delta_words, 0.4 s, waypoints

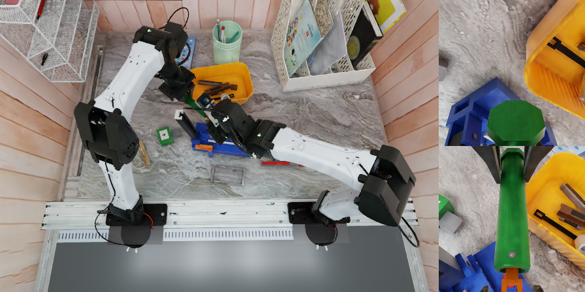R -30 660 299, -50 67 55, 67 -10 73, 29. L -113 671 379, 22 97 -7, 68 -10 73, 24. Camera 808, -1 95 30, 100 1 0

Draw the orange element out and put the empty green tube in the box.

R up 1 away 1 tipaway 0 close 8 L down 1 tipaway 0 close 11
